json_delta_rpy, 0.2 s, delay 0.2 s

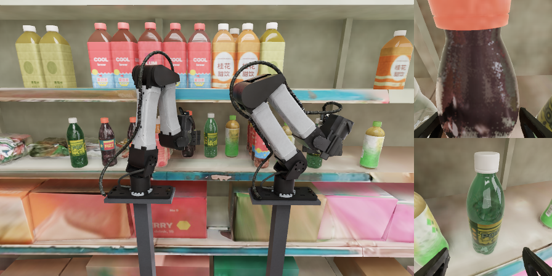R 183 -417 127, 92 -30 -23, -31 -95 2, 86. L 373 113 103, 98 -2 -18, -2 -100 -1, 86. Camera -654 8 391, 96 1 -28, 1 -100 0

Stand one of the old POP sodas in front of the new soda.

{"right": {"position": {"x": 13.5, "y": -14.6, "z": 5.6}, "rotation": {"roll": -1.8, "pitch": -1.8, "yaw": -1.3}}, "left": {"position": {"x": -32.8, "y": 9.8, "z": -11.5}, "rotation": {"roll": 1.0, "pitch": 5.0, "yaw": 4.9}, "grip": 0.93}}
